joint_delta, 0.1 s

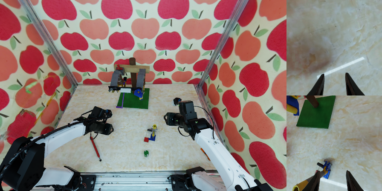R joints 13 65 51 -36 -11 15, 296 -205 175, 58 31 -75, 11 -95 -31, 45. L joints -22 85 46 -30 9 -7, 278 167 53, 28 -27 -92, -31 -93 18, 37. Camera -59 -56 798, 65 0 -76, 0 -100 0

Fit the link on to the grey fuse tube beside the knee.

R510454447619574395501 L528483519400472396501
